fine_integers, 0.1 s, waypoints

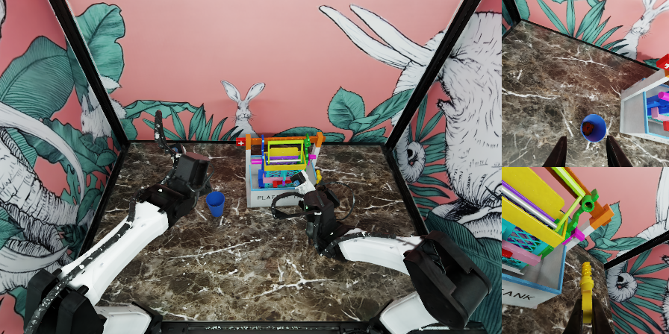R 382 -175 187, 95 -24 -21, -1 -70 72, 7. L 358 201 245, 78 8 -62, 26 -94 21, 35. Camera -136 48 887, 64 -1 -76, 0 -100 1
38241,-17541,18711,19611,5851,14196,730,35785,20076,24507,27182,5045,13295,3519

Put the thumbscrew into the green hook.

40088,-16355,21534,17333,7784,13712,0,35796,20097,24395,27264,4990,13273,3570
